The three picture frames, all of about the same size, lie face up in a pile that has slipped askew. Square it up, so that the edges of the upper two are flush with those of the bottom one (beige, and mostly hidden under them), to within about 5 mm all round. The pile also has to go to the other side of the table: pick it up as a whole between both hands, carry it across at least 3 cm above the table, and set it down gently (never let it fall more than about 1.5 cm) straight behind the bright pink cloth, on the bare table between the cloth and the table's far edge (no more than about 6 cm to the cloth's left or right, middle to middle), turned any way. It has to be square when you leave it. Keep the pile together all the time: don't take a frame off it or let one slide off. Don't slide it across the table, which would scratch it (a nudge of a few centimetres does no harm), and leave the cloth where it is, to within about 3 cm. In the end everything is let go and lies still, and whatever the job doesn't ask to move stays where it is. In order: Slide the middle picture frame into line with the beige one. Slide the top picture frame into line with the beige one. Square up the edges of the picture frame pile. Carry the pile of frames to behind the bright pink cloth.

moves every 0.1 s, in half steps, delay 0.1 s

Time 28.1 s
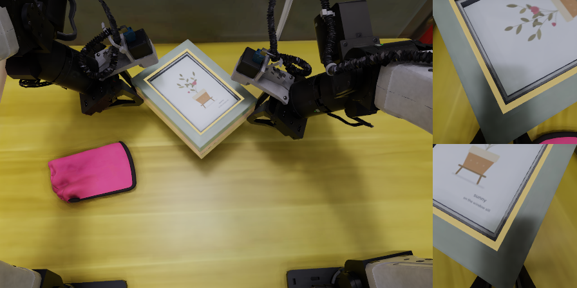C568 R518621314438577515531507595022 L467621321558580513530494405022

R388424512513458543500 L520426498512494470500
R366426521512448544500 L499430491507486473500
R373424519512452544500 L506428494510488472500
R385422513514458545500 L522426499510494472500
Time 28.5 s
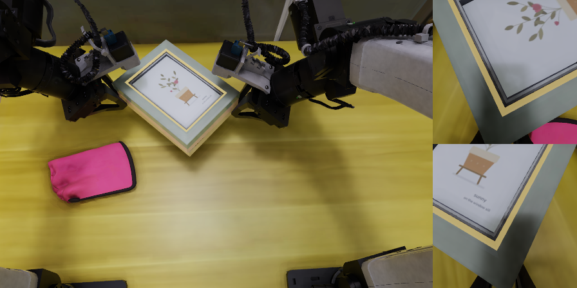C568 R510621317437577507522509597022 L460621320554582517540493408022

R380422509511456546500 L520428498510494472500
R359424514509448546500 L501430498509486474500
R367424511509452546500 L509430499512488472500
R379424500509456548500 L523430500512494472500
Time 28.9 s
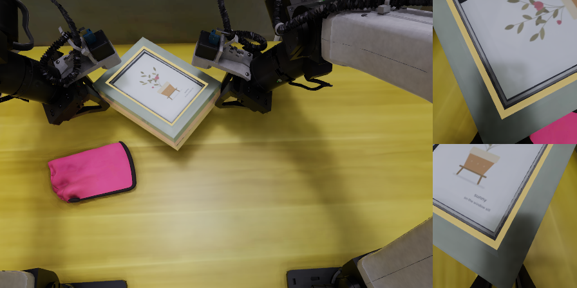C568 R503621322436577501511509599022 L452621319549584522549494413022

R378422497505456546500 L522430504514494471500
R354424504502448547500 L503430510516488474500
R363426498504452548500 L511430510516490474500
R380428485502458547500 L525430513518496472500
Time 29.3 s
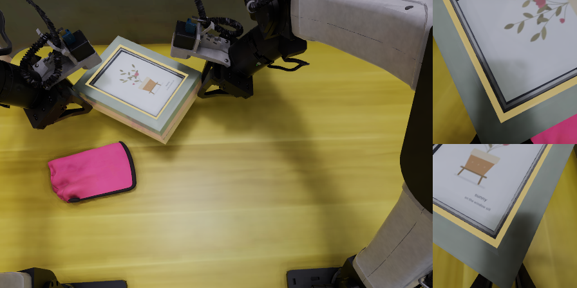C568 R494620326435576494500508600022 L444621317544586526559494419022

R378428478499458546500 L523428525526496475500
R357428486497450545500 L501426540531490477500
R362430481497454545500 L506424542533494478500
R369440473495456545500 L513436543532496475500
